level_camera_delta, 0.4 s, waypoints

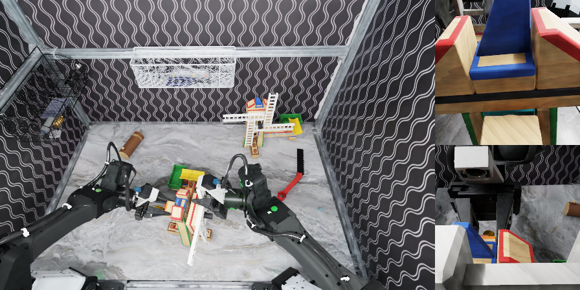R -65 649 321, -93 28 22, 20 -7 98, 30. L -157 712 312, 95 26 -15, -18 8 -98, 31. Camera 914, -1 79 62, 100 1 0

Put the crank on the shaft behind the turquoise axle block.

R510490499502499501470 L501500500501500500469
